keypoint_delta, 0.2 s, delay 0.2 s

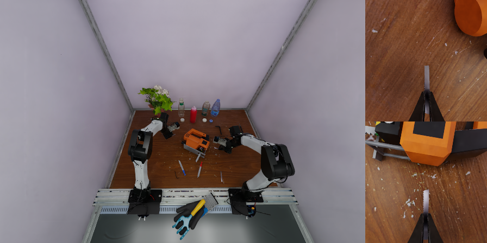R 290 845 422, -42 89 15, 32 0 95, 6. L -93 843 534, 29 94 18, 52 1 -86, 6. Camera 895, 1 78 63, 100 -1 0

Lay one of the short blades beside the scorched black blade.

R500500500499499505495499494 L500502501501500502506500494
